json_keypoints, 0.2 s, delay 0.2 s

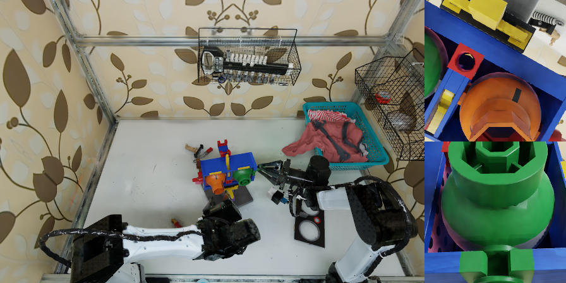R 353 -103 160, 33 94 -4, 9 1 100, 16. L 237 42 170, 94 4 -33, -21 85 -48, 46. Camera -120 54 893, 63 2 -78, 1 -100 -2
{"right": {"points": [313.3, -215.8, 164.9, 351.2, -102.9, 141.9, 354.6, -102.4, 178.1]}, "left": {"points": [123.9, 37.4, 210.5, 230.0, 70.5, 154.5, 243.7, 14.0, 186.3]}}

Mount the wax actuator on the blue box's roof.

{"right": {"points": [313.5, -215.8, 164.9, 351.7, -102.9, 143.4, 354.8, -102.5, 176.5]}, "left": {"points": [102.7, 39.4, 222.0, 208.5, 74.4, 166.5, 223.4, 18.2, 199.4]}}
